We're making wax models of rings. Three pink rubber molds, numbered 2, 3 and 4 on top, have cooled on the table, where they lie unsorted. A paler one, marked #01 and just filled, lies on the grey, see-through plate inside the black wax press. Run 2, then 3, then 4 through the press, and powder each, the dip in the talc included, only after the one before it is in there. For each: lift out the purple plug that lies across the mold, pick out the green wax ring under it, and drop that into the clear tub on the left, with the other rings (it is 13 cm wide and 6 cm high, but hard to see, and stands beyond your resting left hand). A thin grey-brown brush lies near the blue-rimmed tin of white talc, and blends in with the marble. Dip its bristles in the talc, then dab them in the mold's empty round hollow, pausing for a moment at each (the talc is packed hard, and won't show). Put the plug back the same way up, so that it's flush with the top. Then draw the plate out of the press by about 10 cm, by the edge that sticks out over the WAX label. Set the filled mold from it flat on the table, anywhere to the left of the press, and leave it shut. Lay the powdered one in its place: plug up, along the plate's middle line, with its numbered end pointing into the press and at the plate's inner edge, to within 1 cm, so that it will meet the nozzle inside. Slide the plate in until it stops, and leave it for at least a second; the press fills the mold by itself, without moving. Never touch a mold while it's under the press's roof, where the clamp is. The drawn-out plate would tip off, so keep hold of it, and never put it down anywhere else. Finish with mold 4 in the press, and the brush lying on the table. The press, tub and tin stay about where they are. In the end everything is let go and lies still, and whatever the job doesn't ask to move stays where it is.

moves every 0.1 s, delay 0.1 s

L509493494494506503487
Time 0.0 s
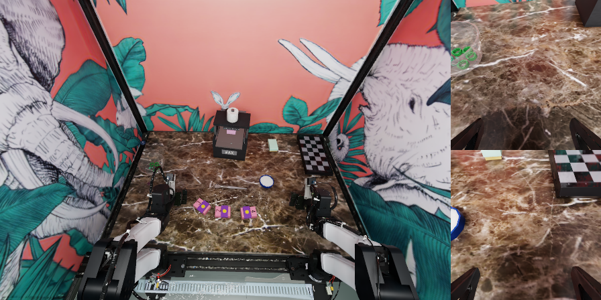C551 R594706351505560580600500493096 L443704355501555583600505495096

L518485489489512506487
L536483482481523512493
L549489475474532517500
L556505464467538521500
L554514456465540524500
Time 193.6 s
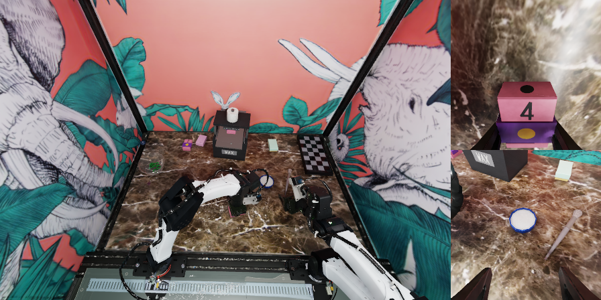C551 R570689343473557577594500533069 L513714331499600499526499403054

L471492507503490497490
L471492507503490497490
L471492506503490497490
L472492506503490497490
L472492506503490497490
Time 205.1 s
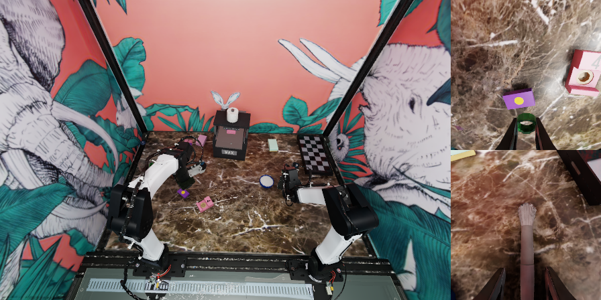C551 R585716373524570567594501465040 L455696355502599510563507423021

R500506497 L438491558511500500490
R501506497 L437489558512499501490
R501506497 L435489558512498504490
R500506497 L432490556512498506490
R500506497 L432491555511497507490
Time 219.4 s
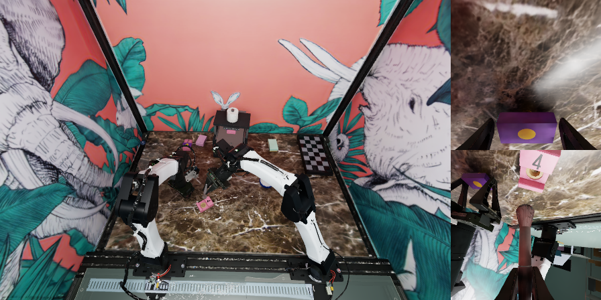C551 R479682336436566460566520428013 L451715353500600499579500439073

R499512499499498502490
R501504502
R500496507502500503490
R500494509502502502490
R501494509
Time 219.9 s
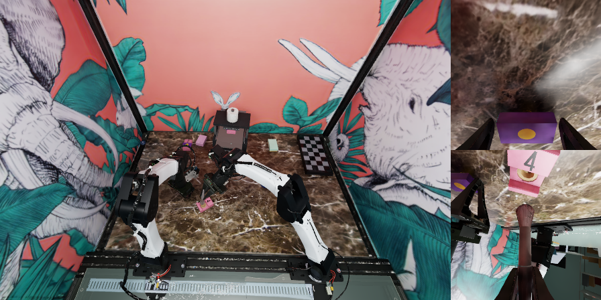C551 R479686335438566458568518429013 L451715353500600499579500439073

R501494508
R501494508
R500494508
R500494508
R500494507
R500494508
R501494508
R501494508
R500494508
R500494507
R500494507
R501494508
R500504506502501501490
R500515504
R500521505
R501521507
R499513510503501502490
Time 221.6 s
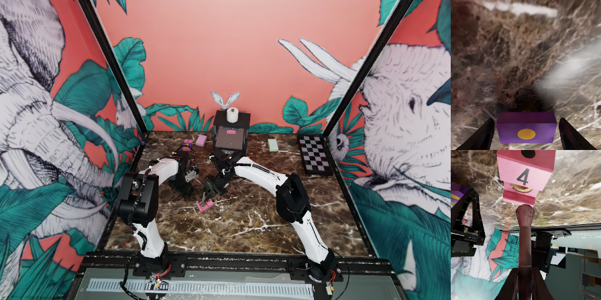C551 R479691334439566457568517428013 L451715353500600499579500439073

R499512510503501503490
R500513509502502502490
R501513508
R500512508
R500510508
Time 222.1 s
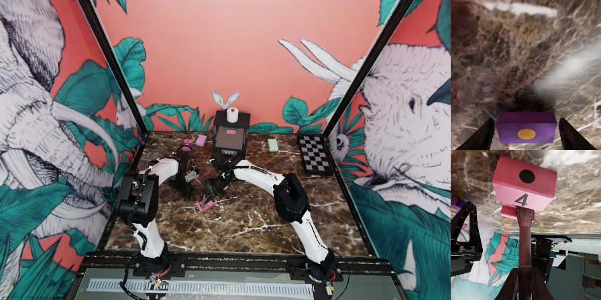C551 R479697335438566458568518429013 L451715353500600499579500439073

R501509507
R503508507
R504508507
R504508507
R504508506502502498490
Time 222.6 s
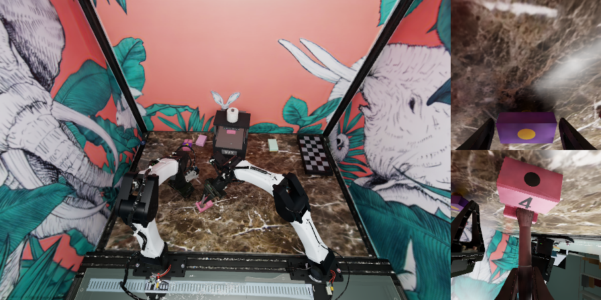C551 R478697335436564458567520429013 L451715353500600499579500439073

R504508507502502498490
R504508507502502498490
R505508506502502497490
R505508506502502497490
R505508507502502497490
R505508506501502498490
R505508506501502498490
R505508506502502497490
R505508506502502497490
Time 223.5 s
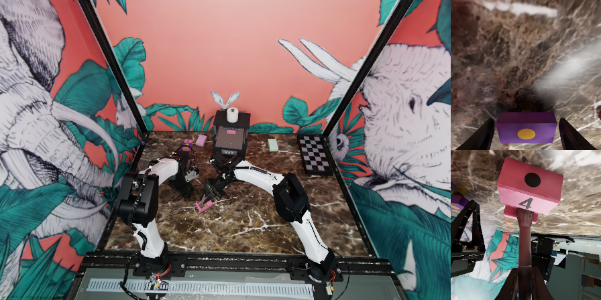C551 R478697335436564458567521429013 L451715353500600499579500439073

R505508506502502497490
R505508506502502497490
R505508506502502497490
R505485508504502499490
R505462510507503501490
R504466510507503501490
R503471509506502503490
R503490507503502502490
R503506506500502500490
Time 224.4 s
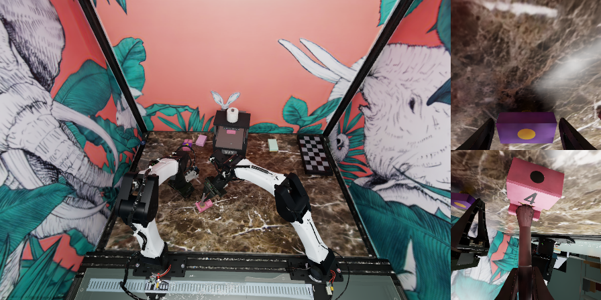C551 R478695336436566461567522429013 L451715353500600499579500439073

R503508506
R503508506
R502507507
R502506507
R502504506
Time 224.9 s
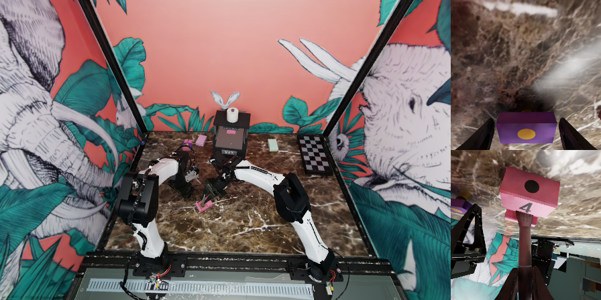C551 R478698336436566460567521429013 L451715353500600499579500439073

R502503505
R502504503499501499490
R502505501
R502505501
R502505502
R502505502
R502505502
R502505502
R502505502
R502504502
R502504501
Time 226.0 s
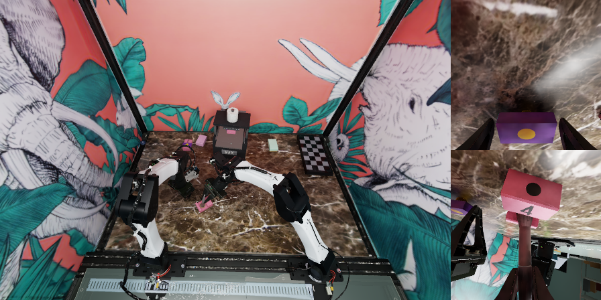C551 R478698336436566461566521428013 L451715353500600499579500439073

R503504501
R503504501
R503504501
R503504501
R503504501
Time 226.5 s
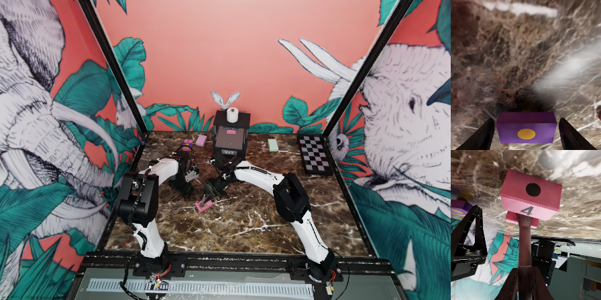C551 R478698336436565460566521428013 L451715353500600499579500439073

R502474500502500501490 L500500500500500500460
R502443498504500503490 L500500500500500500460
R507430500508500501490 L500500500500500500460
R510421502512500500490 L500500500500500500460
R528443500522498491490 L500500500500500500460
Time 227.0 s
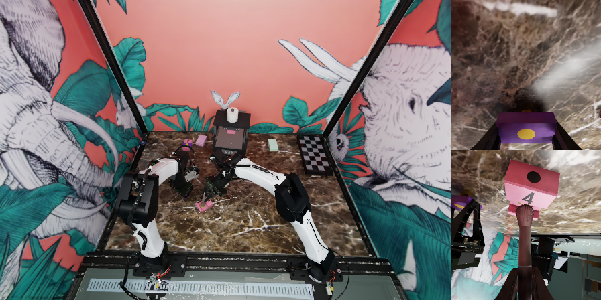C551 R479690337438569463566521428013 L451715353500600499579500439054

R545469498530497482490 L500500500500500500460
R561493500539497474490
R567506506545497470490
R570508514550496468490 L500481498
R568504522553495468490 L499463497
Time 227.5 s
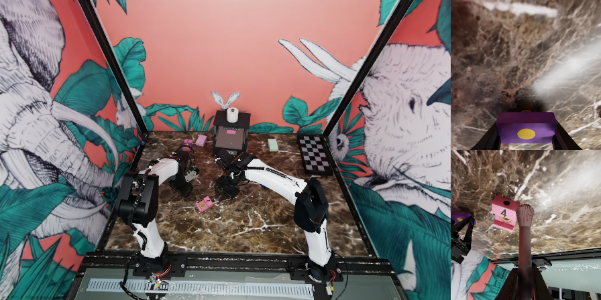C551 R501692334469594491576520439013 L451715352500600498579499439054

R565499526554494469490 L509450494500503500490
R564496528555494470490 L520445494502506500490
R562494528555493470490 L541466476499514501490
R560492527555493471490 L558486460496521502490
R549498526548494475490 L561503459497522502490
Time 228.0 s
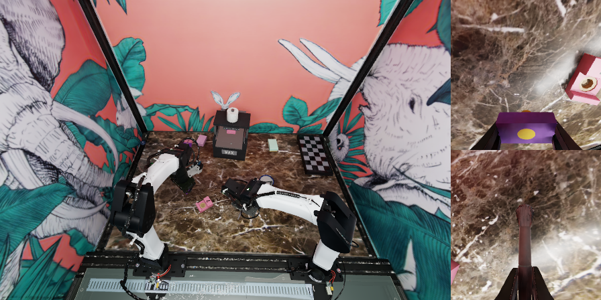C551 R527702333509593537589509456013 L459699350500600502572501431054

R539505524542494479490 L555511466499519501490
R519505522531496488490 L533520481500511501490
R504504519522497496490 L518527494501504501490
R492502517515498501490 L506521502
R490502513511499502490 L504514504500499501490
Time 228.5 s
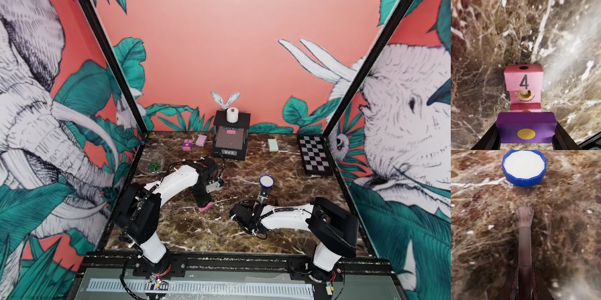C551 R543713335528571565593497464013 L475705337499600498554499416054

R491497510508499502490 L504504507501499500490
R492492508507499502490 L503499507
R493495505503499503490 L503498506
R493500503499500503490 L504498505
R494500502 L503499505
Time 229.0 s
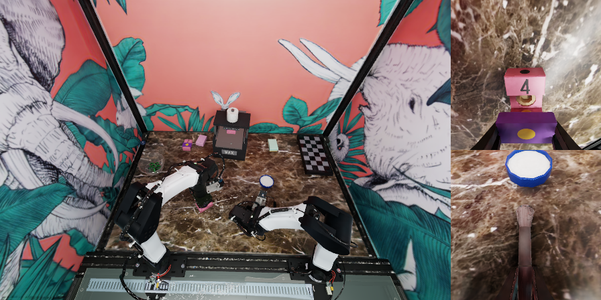C551 R542715337527568568593499464013 L476706337499600499554499416054

R493499502 L503500504
R493499502 L503500504
R493499502 L503500504
R493499502 L503500504
R493499501 L503500504
R493499502 L502501503
R493498501 L501502501
R493498501
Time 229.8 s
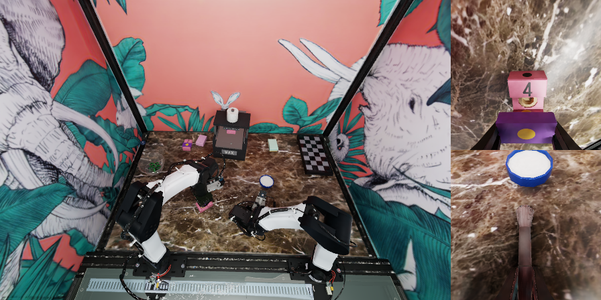C551 R542716337527568568593499464013 L476705338500600499554499416054

R493498501
R494498502
R494499502
R494499501
R494499500
R494498500
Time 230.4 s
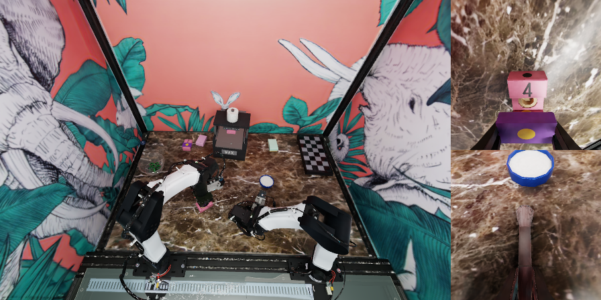C551 R542716337527568568593499464013 L476706338499600499555499416054

R495498501
R495498501
R495498501
R495498500
R495498501
R495499501
R495498501
R497499500500500501490 L498503498501499500490
R500500500 L497505496501498500490
L497508496
L497509496
L499509498
L499510499
L499510499
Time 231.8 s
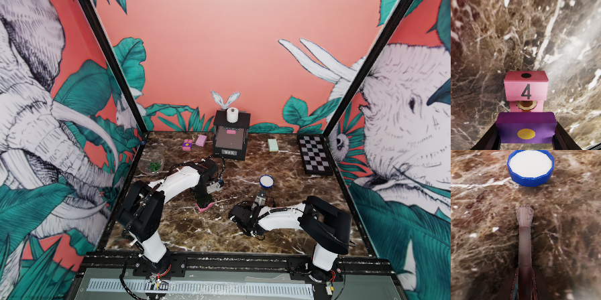C551 R542716337527568568593499464013 L476708337499600498556499417054

L499510499
L499508499
L499506499
L499505498
L498505498
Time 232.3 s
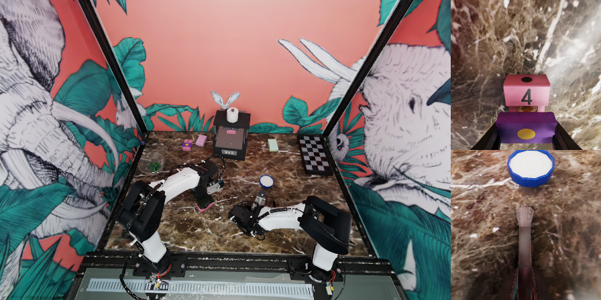C551 R542716337527568568593500464013 L476709338500600500556500417054

L498505498
L498505498
L498505498
L498505497
L498504497
L499503499
hold
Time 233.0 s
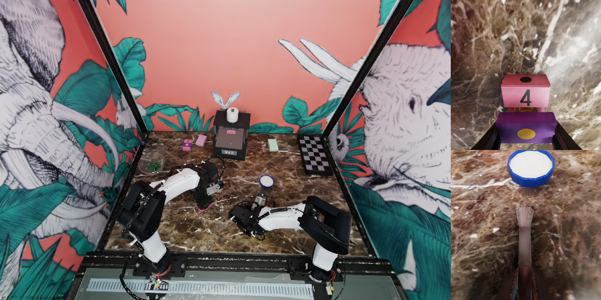C551 R542716337527568568593500464013 L476710337499600499556500417054

hold
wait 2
L499503499
R500500500 L498505499
L499507499
L499507500
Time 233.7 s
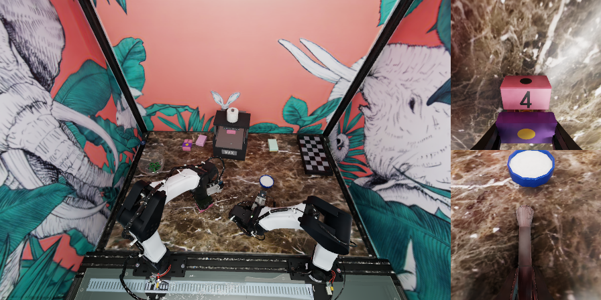C551 R542716337526568568593500464013 L476711337499600499556500417054

L500507501
L500507501
L500507501
L499507501
L500504501
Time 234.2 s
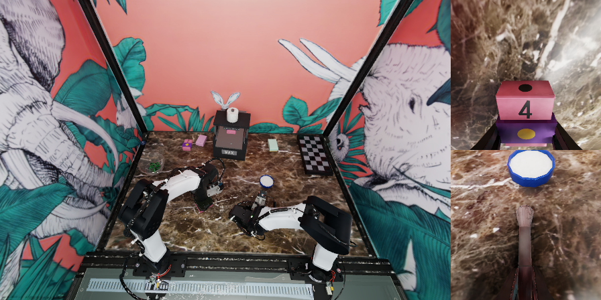C551 R542716337526568568593500464013 L476714337499600499556500417054

L500503501
L499503500
L499503500
L499502500
L499502499
L499502499
L499503500
L499502500
L499502500
L499502500
L499502500
L499503500
R500499500500500500540 L500501500500500500517
R501499499500500500540 L500499500500500500517
R501481499500500501540 L500478499500500500515
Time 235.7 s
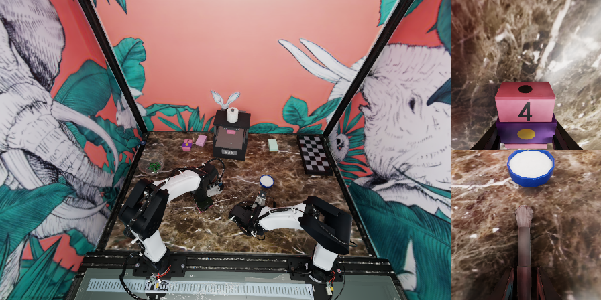C551 R542716337527568568593500464037 L476715337499600499556500417062

R500462500501500502519 L499455499
R486444517508502515513 L499435509503498495500
R471430536516505528500 L498422519507495490500
R460436553523509539500 L490422537513488485500
R453445562527511546500 L485427551517482481500
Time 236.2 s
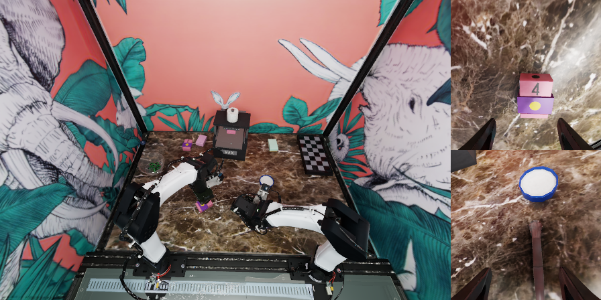C551 R538703342516569570590518461070 L476699343504600505560502420070

R448447565530511550500 L482436560518480480500
R446442568532512554500 L483440564518481479500
R445437568534511556500 L485438565520482479500
R446432568535511557500 L487437568522483480500
R451428566537512558500 L490444561521486482500
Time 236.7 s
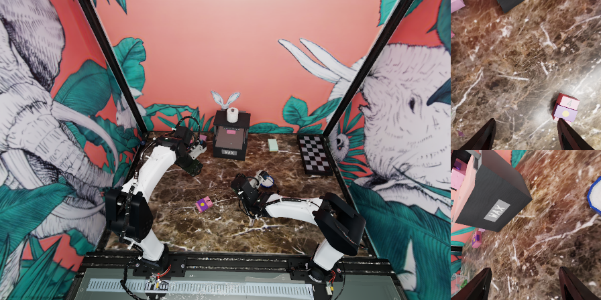C551 R522691364494548588561572465070 L466676368520593531580503440070

R456426564538512558500 L491448555520488484500
R463438559534510552500 L495469539514492488500
R469451554530507545500 L497486528510495491500
R483468541522505532500 L501494516506498494500
R494481529515504522500 L502495510505499495500
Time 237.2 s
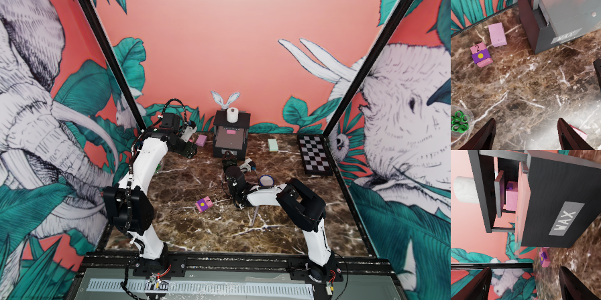C551 R506681388487510599512599492070 L462666383526584548588500453070

R501483514510503514500 L500496505503499498500
R501482507507503510500 L498497501501499499500
R500486502505503506500 L498495501
R500492500502504503500 L498495501
R500493500502504503500 L498495501
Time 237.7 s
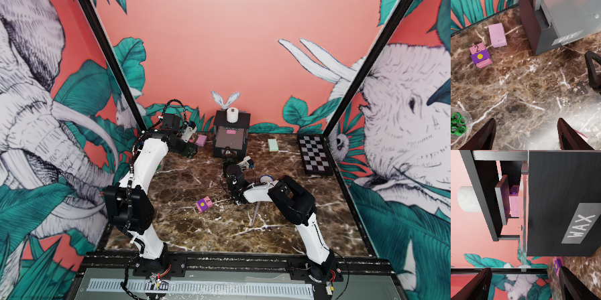C551 R506681394488502599503600499070 L462667384526584548589499453070

R501493501502504503500 L498495501
R501493501502504503500 L498495501
R501493501502504503500 L498495501
R501493501502504503500 L498495501
R501493502502504503500 L499495501
R501493501502504503500 L499495501
R501494501502504503500 L498495501
R501496500501503502500 L498495501
R500496500501503502500 L498495501
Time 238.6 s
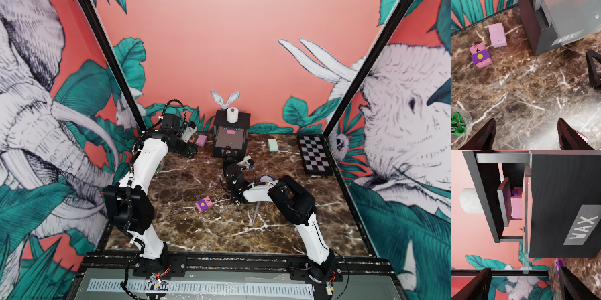C551 R506680394490501599502600499070 L462667384526584548589499454070

R500496500501502502500 L499495501
R500496500501502502500 L498495501
R499496500501502502500 L499495501
R499496500501502502500 L499495501
R499496500501502502500 L499495501
R499496500501502502500 L499495501
R499496500501502502500 L499495501
R499497500 L499495501
L499495501
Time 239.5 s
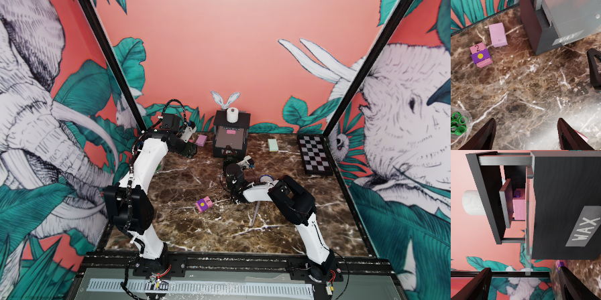C551 R506679394491500600501600500070 L462667384526584548589499454070

L500495501
L501495501
L501495501
L501495500
L501495501
R500501508 L501495501
R500503517499499499500 L501495501
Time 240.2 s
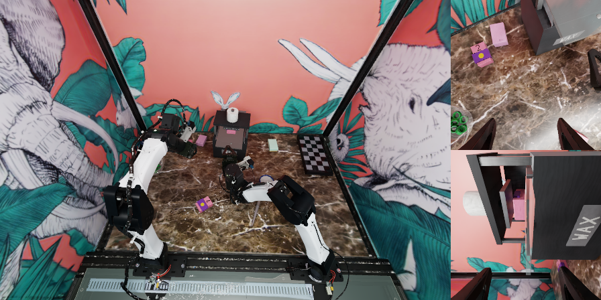C551 R506679394492500600501600500070 L461667384526584549589499454070

R501503522 L501495501
R503505523 L501495501
R506505522 L501495500
R504506520 L501495501
R503505518 L501495501
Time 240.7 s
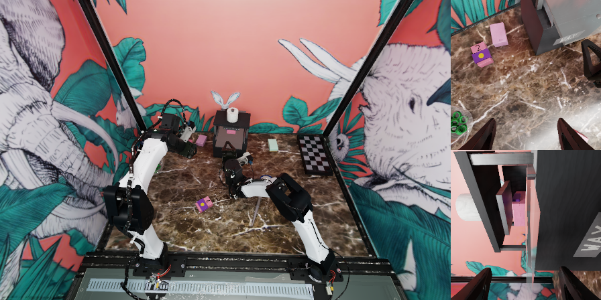C551 R506679401493500600500600500070 L461667384526584549589499454070

R502504518 L501495500
R502503513 L501495501
R503503508 L501495501
R502503502 L501495500
R502503500499500499500 L501495501
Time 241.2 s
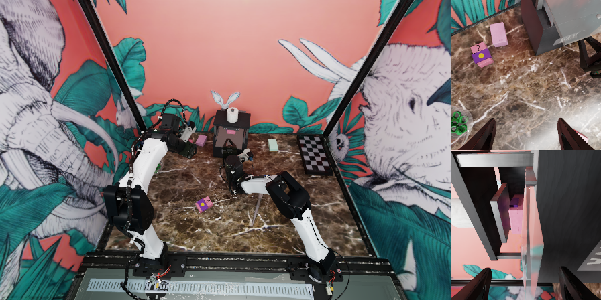C551 R507679406492500600501600500070 L461667384526584549589499454070

R502502500 L501495501
R503503501 L501495500
R504502502 L501495500
R504502502 L501495501
R504502502 L501495501
R504502502 L501495500
R504502502 L501495500
R503502501 L501495501
R502502500 L501495501
L501495501
L501495501
L501495500
L501495500
L501496501
R502501500 L501496501
L501496501
L501496501
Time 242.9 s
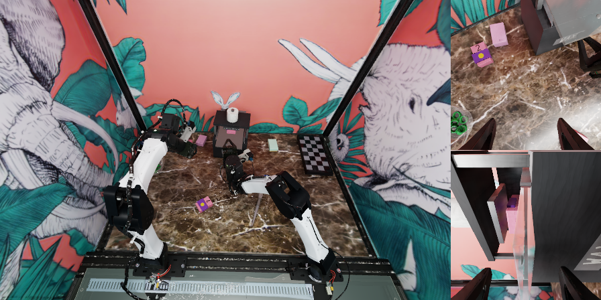C551 R507680406492501600501600499070 L462667384526584549589499454070

L501495501
L501496501
R500499500501500500460 L500498500
R500499500502500500460 L500501500500500500500
R499499500502500500460
R500499500502500500470
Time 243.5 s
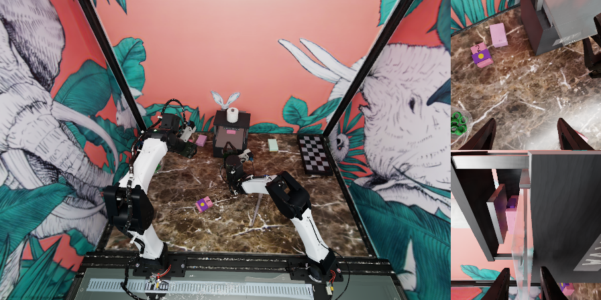C551 R507680406492501600502600499026 L462667384526583549589499454070

R500499500502500500479
R500500500501500500493
R499500500501500500493
R500499500501500500493
R500490494502500501493
R500480489504501502493
R499480482503501502493 L507492503500495502500
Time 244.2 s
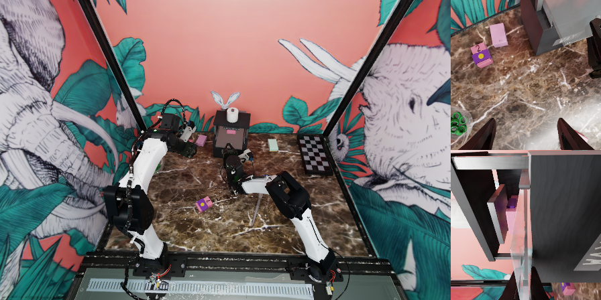C551 R507680405492501600501600499008 L462667384526583549589499454070

R499481478503501502493 L514484506500490503500
R498481473503502502493 L538478515507482503500
R498482472503502502493 L560481522512477503500
R498482471503502502493 L572493523515472499500
R498482471503502502493 L572496526518469495500
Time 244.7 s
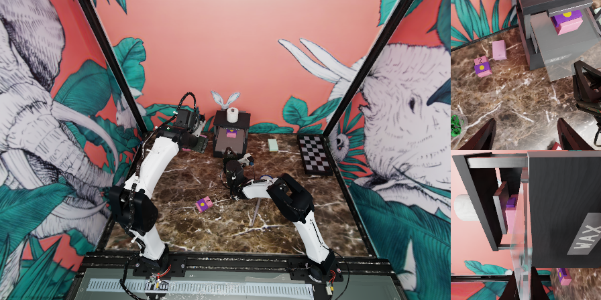C551 R507680398491501600501600499008 L478659386520579559593503464070

R498483471503502502493 L559500528518470493500
R498483471503502502493 L550501529518474492500
R497484472503502502493 L534505527513481495500
R498484473503502502493 L522508523509486497500
R498484476503502501493 L509505517506490499500
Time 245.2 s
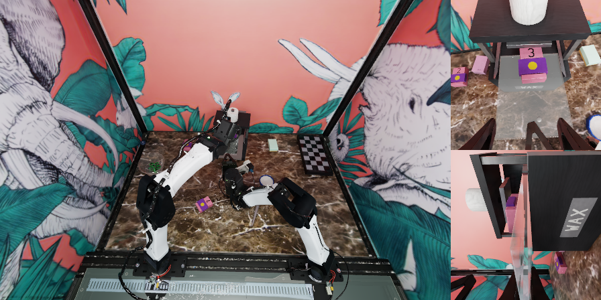C551 R505680388492501600501600499008 L504662391511568573599500485070

R498484478503502501493 L503502511504493500500
R498484482503501501493 L500500505502497501500
R499485484503501501493 L499500501500499502500
R499485489503501501493
R499485492503501501493
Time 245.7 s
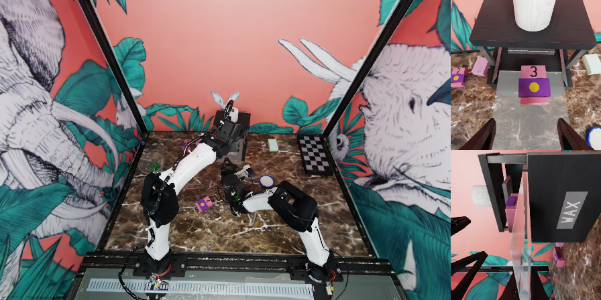C551 R505680382492501600501600499008 L505663394508566575600499490070

R497493495501501500493
R496500497500501499493
R496500497
R496499497 L500503500
R496499497 L500504500
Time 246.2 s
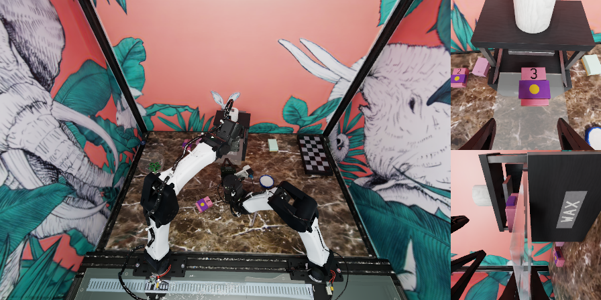C551 R505680382492501600501600499008 L505662394508566575600499490070

R496499497 L500505500
R496499497 L501505501
R496499497 L501504501
R496499497 L501504501
R497499499 L501504501
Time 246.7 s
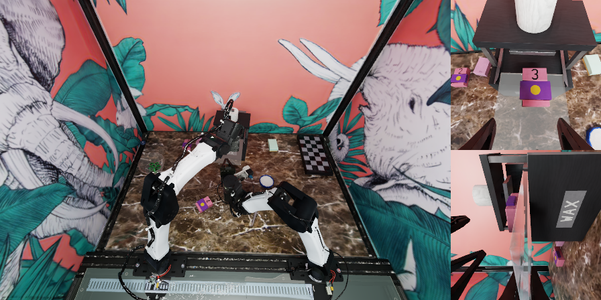C551 R504680381493501600501600499008 L505662394507566575600499491070

R498500500 L501505501
R498500501 L501505501
R498500501 L501504500
R498500501 L501503500
R498500501 L501503500
